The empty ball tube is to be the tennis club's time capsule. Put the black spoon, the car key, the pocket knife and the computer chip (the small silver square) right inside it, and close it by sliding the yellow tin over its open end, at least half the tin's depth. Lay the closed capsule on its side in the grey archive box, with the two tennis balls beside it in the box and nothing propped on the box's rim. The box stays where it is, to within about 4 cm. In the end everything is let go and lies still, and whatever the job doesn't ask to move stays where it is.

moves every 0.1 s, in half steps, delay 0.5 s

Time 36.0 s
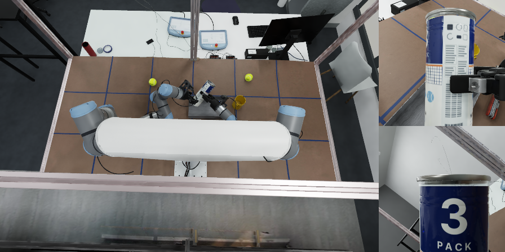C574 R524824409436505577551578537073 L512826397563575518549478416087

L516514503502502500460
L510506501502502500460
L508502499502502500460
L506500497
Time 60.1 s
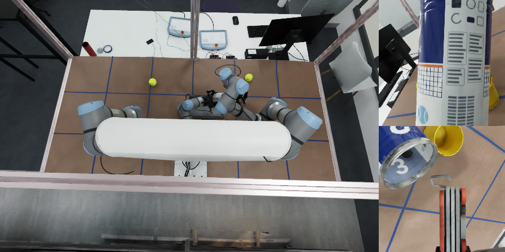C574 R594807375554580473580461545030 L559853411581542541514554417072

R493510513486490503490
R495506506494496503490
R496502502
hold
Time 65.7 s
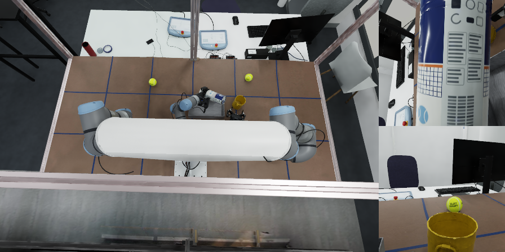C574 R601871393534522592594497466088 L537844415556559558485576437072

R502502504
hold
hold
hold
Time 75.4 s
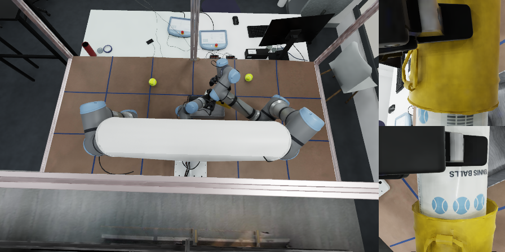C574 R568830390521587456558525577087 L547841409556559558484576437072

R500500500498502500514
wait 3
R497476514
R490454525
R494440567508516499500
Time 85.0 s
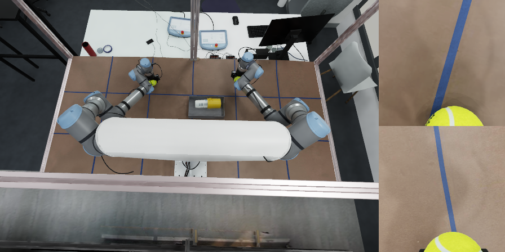C574 R603869456502600499598498479068 L414895467500600500598500521087

R371486304500486502490 L504486500500500500460
R382490299500486504490 L500490500500500500460
R390492295500486504490 L500494500500500500460
R406518313500488504490 L500496500500500500460
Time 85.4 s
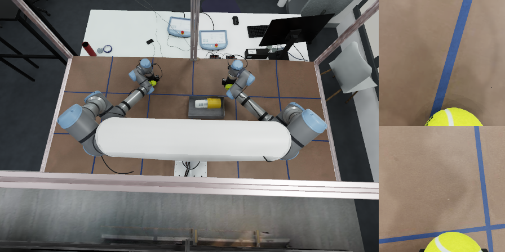C574 R583867437503600499599497485068 L414895467500600500598500521073

R419546334500490504490
R444584380500492502490
R463614421
R480624456
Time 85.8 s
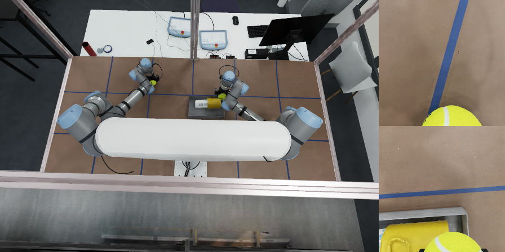C574 R566865414502600500600498491068 L415894467500600500598500521067

R492628477
R497614490
R502602496
R502572498
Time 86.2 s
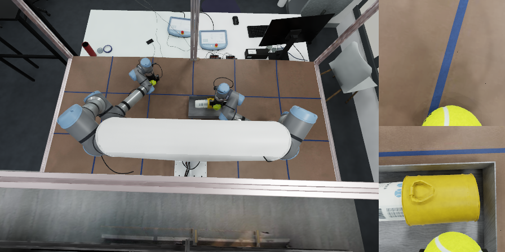C574 R556870394500600500600500496068 L415893467500600500598500521067

R504548500
R504526500
R504514500
R504508500
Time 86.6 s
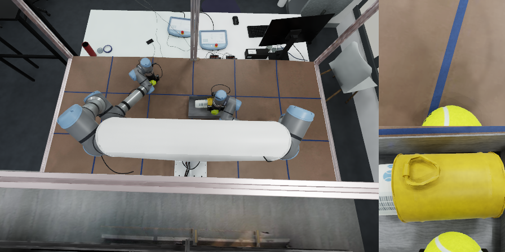C574 R554884390500600500600500497068 L415893467500600500598500521067

R502504500
R502504500
R502502500
hold
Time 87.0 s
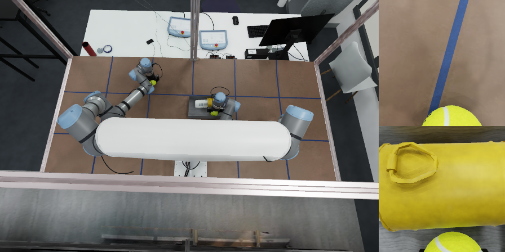C574 R554891389500600500600500497068 L415893467500600500598500521067

hold
hold
hold
R500498502500500502516 L500476500
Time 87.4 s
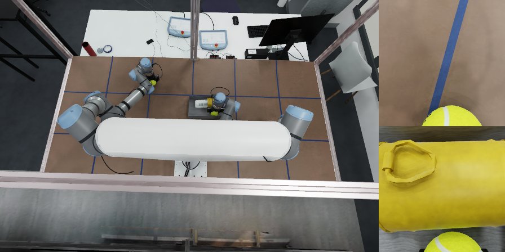C574 R554891389500600500600500497068 L415893467500600500598500521067

R500498502500500502516 L500452500
R498498502500500502516 L513414491
R500498502500500500516 L529382481
R500470502500500500515 L570386452500504500490
R500444502 L608400426500506500490
R504394500 L640426404500510500490
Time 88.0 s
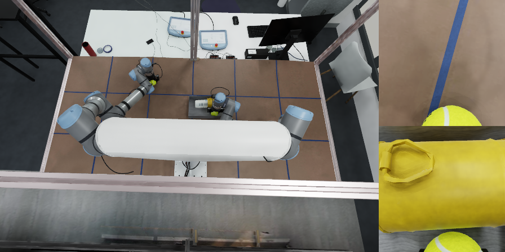C574 R554892389500600500600500497068 L415893467500600500598500521067

R510354499500502500500 L665450385500512500490
R552338498500510500500 L678464376500512500490
R594334496500518500500 L684472372500512500490
R646358491500526500500 L690474371500512500490
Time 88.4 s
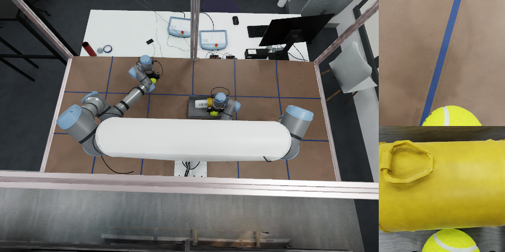C574 R554891389500600500600500497084 L419881465500600500598500521067

R682382490500532500500 L692476371500512500490
R706402488500536500500 L693476369500512500490
R718416487500538500500 L693476369500512500490
R716424487500538500500 L693476369500512500490
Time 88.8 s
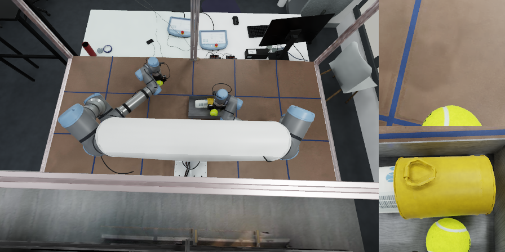C574 R556876390500600500600500496084 L436874452500600500599500516067

R708430488500538500500 L693476369500512498490
R676442489500532500500 L691476369500512498490
R646452489500526500500 L691476369500512498490
R598468492500518500500 L691476369500512500490
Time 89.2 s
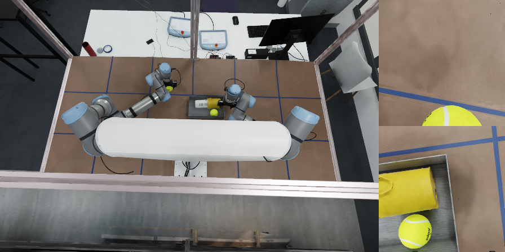C574 R576860389499600500599501484084 L459871438500600500599500512067

R560480495500510500500 L691476369500512500490
R532490497 L693476369500512500490
R514494499 L691476369500512500490
R506498499 L678494378500512500490
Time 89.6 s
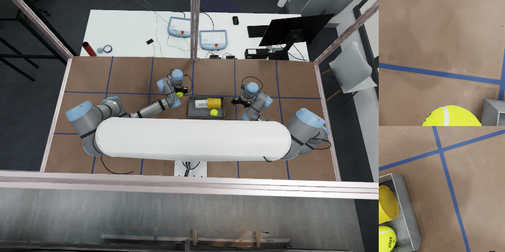C574 R601852388500600500595500469084 L482869422500600500600500507067

L665510387500510500490
L621534415500508500490
L585552438
L551546461
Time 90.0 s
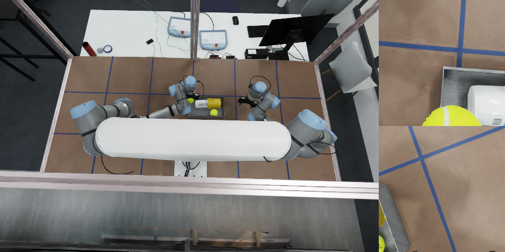C574 R610849387499600500593500463084 L504866407500600500600500502067

L528534477
L517520486
L509510491
L508504495
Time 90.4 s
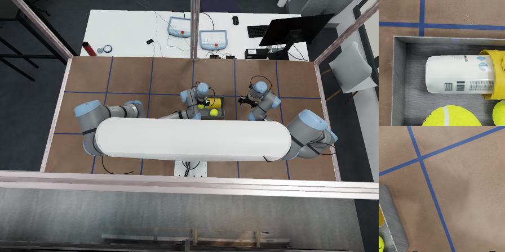C574 R611849387499600500593501463084 L523867395500600500600500498067

L506502495
L504500498
hold
hold
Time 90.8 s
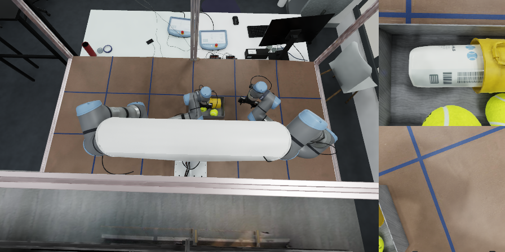C574 R611849387499600500593501463084 L527871391500600500600500497067

hold
hold
hold
hold
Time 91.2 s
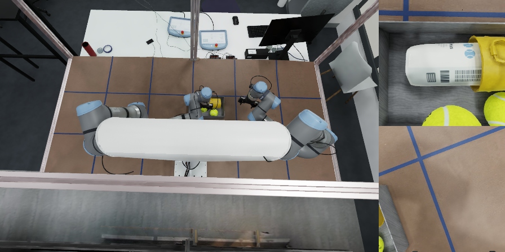C574 R611849387500600500593500463084 L528872391500600500600500497067

hold
L498528500
L498556500
L498588502
L496614500
L496614498
L496608498
L496580498
L496554498
L498534498500500500516
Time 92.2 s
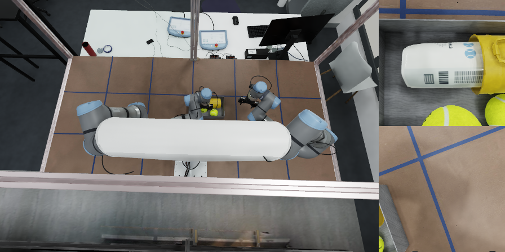C574 R611849387499600500593500463084 L529877391501600500600499497067

L498520498500500500516
L498512498500500500516
L498504498500500500516
L498472498500500500515
